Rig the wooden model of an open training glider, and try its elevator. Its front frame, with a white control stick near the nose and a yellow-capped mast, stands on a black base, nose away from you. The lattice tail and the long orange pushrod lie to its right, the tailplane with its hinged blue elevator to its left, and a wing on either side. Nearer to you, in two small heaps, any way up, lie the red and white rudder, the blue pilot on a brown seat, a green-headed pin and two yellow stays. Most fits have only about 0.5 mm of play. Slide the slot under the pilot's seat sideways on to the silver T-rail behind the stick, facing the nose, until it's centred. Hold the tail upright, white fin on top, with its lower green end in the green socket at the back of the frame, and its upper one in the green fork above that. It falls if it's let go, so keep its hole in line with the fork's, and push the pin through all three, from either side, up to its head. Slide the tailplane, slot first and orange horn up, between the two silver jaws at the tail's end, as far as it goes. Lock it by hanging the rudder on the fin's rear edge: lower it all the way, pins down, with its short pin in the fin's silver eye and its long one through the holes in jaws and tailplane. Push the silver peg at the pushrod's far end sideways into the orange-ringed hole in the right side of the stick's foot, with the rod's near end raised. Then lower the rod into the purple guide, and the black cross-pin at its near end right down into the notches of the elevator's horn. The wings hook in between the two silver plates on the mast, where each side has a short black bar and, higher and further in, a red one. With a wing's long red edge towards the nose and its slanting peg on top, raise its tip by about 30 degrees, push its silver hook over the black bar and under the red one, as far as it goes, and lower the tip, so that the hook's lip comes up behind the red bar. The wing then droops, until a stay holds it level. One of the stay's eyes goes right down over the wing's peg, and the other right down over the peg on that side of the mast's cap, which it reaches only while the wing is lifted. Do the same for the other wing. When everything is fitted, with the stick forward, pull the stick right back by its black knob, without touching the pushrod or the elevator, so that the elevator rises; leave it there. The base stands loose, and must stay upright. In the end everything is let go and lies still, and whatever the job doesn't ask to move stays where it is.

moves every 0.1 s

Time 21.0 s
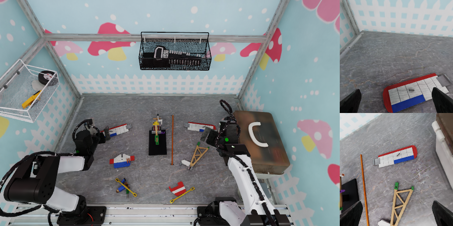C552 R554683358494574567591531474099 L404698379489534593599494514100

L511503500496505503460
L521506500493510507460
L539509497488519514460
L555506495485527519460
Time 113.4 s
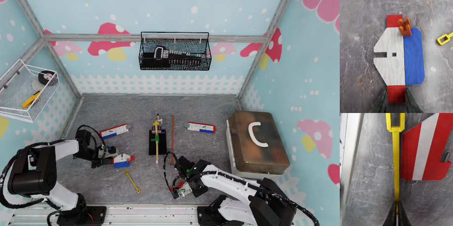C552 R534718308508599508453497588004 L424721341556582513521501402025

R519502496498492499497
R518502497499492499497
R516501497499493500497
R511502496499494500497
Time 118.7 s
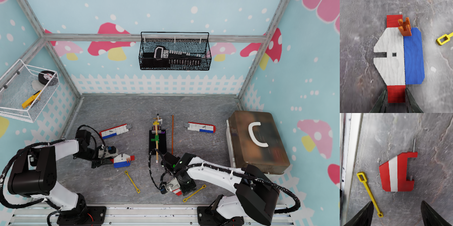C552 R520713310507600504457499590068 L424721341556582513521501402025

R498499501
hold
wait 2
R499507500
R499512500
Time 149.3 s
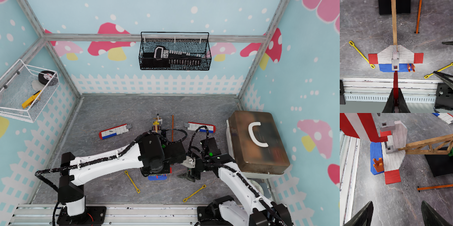C552 R513696322425565508512501599069 L489677314496598520600503509004

L499501502
L499500502
L499499502
L499498502
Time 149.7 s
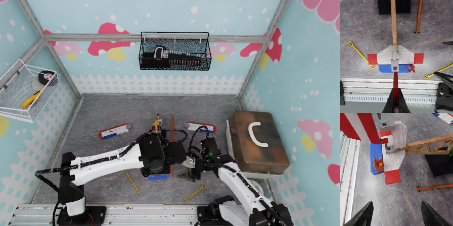C552 R513696322425565508512501599069 L489678314495598520600503508004

L499498502
L499498502
L499498501
L499498501
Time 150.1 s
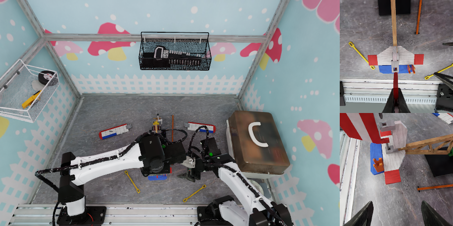C552 R513696322425565508512501599069 L489678315495598521600503508004

L499498500
L499498500
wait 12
L501501500
L501502501
L501504501500500499496
L501505501
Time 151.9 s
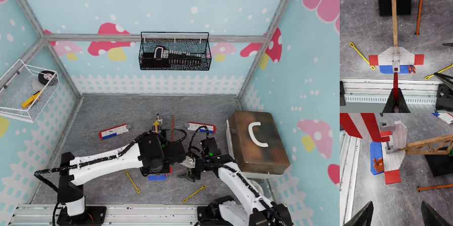C552 R513696322425565508512501599069 L489678315495598521600503508004

L501505500
L502505500
L502504500
L502504501
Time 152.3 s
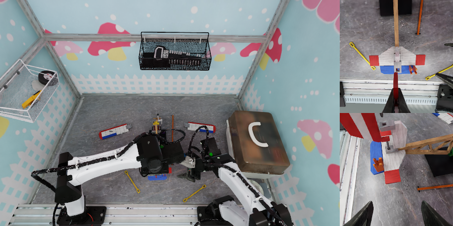C552 R513696322425565508512501599069 L488678315496598521600502508004

L503504501
L503504501
L503504500
L503504500
L502504500
L501504500
L501504500
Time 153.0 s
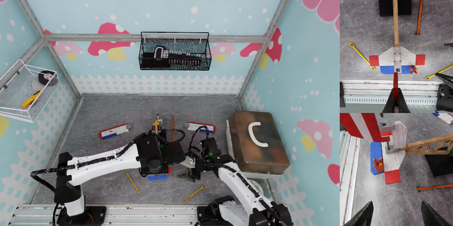C552 R513696322425565508512501599069 L488678315496598521600502508004

L501504500
L501504500
L501504500
L501502500
L501500500
L502498500
L503497500
L504497501
L504497501
L503498500
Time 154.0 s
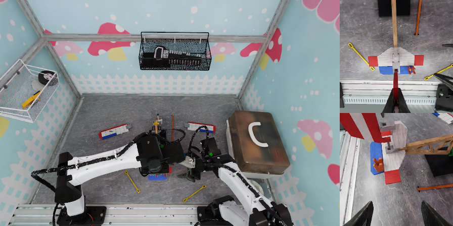C552 R513696322425565508512501599069 L488678315497598521600501508004

L502498500
L502498500
L502498499
hold
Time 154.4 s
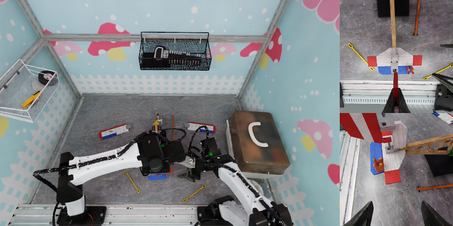C552 R513696322425565508512501599069 L489677315497598521600501508004

hold
hold
hold
hold
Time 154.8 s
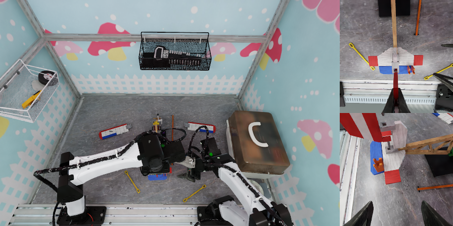C552 R513696322425565508512501599069 L489677315496598521600502508004

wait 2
L501501499
L501501499
L500502498
L500502498
L500502498
L500502499
L501504499
L501505499
L500506499
L499506498
L499504498
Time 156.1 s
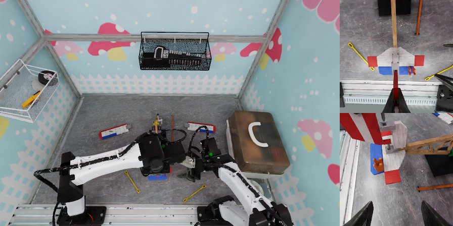C552 R513696322425565508512501599069 L489679315496598521600503508004

L500502499
hold
hold
hold
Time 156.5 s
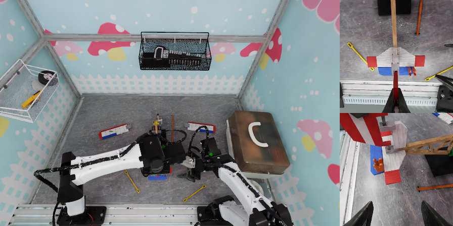C552 R513696322425565508512501599069 L489680315496598521600503508004

hold
L499498499
L499497499
L499497499
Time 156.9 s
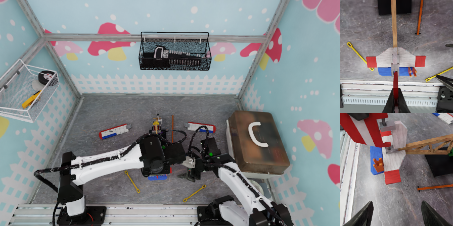C552 R513696322425565508512501599069 L489680315495598520600503509004

L499496499
L499497500
L499497500
hold
hold
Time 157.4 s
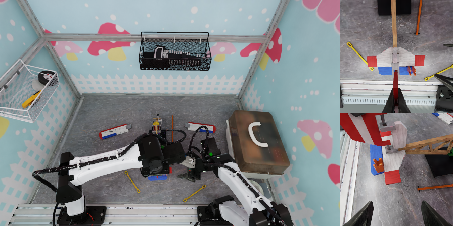C552 R513696322425565508512501599069 L489679315497598521600502509004

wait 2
L501502500
L501504501
L501505501
L501507501
L501507501
L502507502
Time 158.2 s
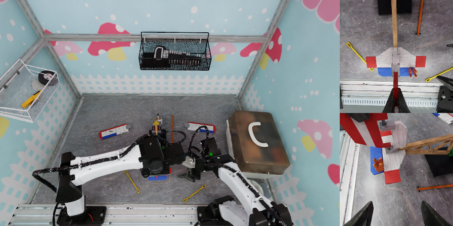C552 R513696322425565508512501599069 L489681315496598521600502509004

L501506502
L500506501
L500504501
L501501501
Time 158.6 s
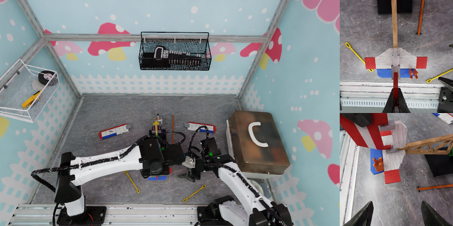C552 R513696322425565508512501599069 L488682315496598521600502509004

L501501501
L501501501
L501501501
L501501501
L501501501
L501501501
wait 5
L500501501499500500524
L500501500499500500524
L500501500499500500517
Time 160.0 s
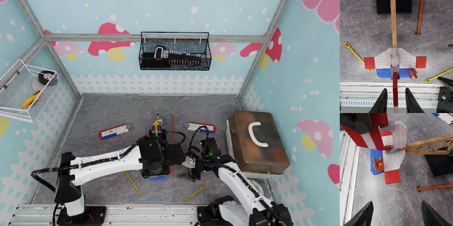C552 R513696322425565508512501599069 L489682315497598521600502509027

hold
hold
hold
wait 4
R502503509498505496460 L501490498
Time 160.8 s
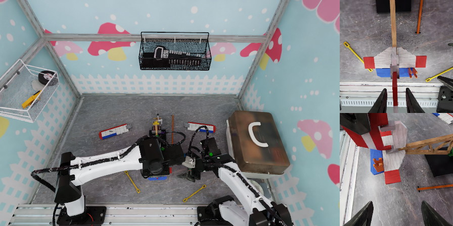C552 R513696322425565508512501599069 L489682314497598520600501508027

R504506517496511493460 L501479496
R508509535494522487476 L488472503500507499500
R511509551494532483500 L472474510498514498500
R514506564495541482500 L461489513498525496500
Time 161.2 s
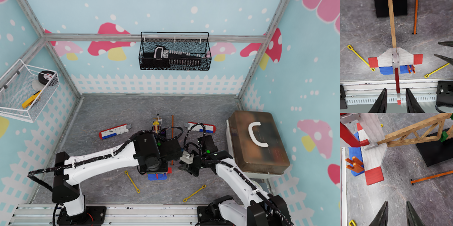C552 R515700329435574515529507595026 L485677317500598519600500502027

R517505571497548482500 L459496515500532491500
R518502574500553485500 L477499507505540484500
R518499576503555488500 L498499502509546479500
R515497576507557492500 L515496498514548476500
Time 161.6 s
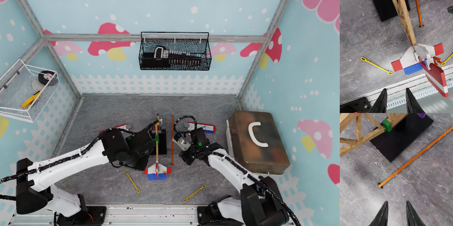C552 R517703346460585534568503573026 L471678318516597517594490469027

R511496576511558495500 L522492497517548475500
R498502571516557500500 L525487496522546474500
R488508567520556504500 L526483495525545474500
R481512555522550507500 L526480493528543474500
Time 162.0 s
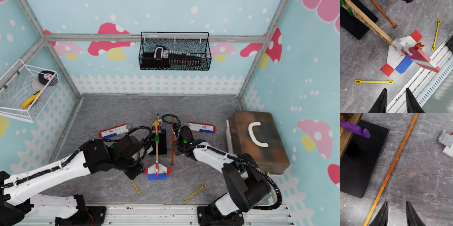C552 R514709359482585550591495540026 L472680315539590518573482434027

R478511546524544510500 L525477493529541474500
R482501537524535511500 L522476495528536476500
R486494531522528511500 L520476496527531479500
R494486527518520508500 L518477497522524482500
